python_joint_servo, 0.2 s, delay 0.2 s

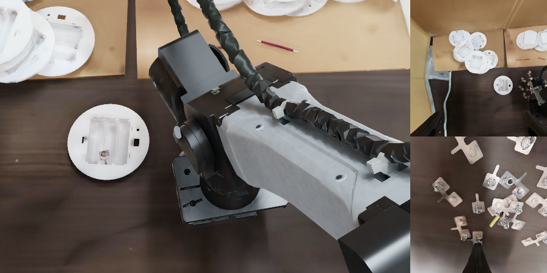R joints 31 89 43 -42 0 20, 203 -30 16, 2 2 -100, 18 -98 -1, 0. L joints 12 77 99 -83 5 12, 279 197 324, 50 2 -87, 0 -100 -3, 93. Camera -1 -1 712, 38 -1 -93, 0 -100 1
right.servo_j([0.533, 1.555, 0.750, -0.739, -0.004, 0.351])
right.gripper.move(0.000)
left.servo_j([0.217, 1.336, 1.725, -1.443, 0.087, 0.207])
left.gripper.move(0.093)

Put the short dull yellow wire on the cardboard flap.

right.servo_j([0.490, 1.541, 0.859, -0.890, -0.009, 0.544])
right.gripper.move(0.010)
